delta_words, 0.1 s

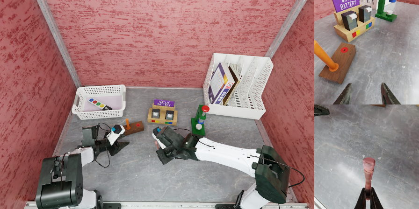R 40 779 352, -36 89 28, 79 13 61, 10. L -144 804 436, 74 45 50, 56 0 -83, 45. Camera 884, 2 77 64, 100 -2 0

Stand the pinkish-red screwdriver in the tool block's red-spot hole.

R left 32 up 25 away 47 tipaway 9 ccw 2 tipleft 7 close 10 L right 0 open 1
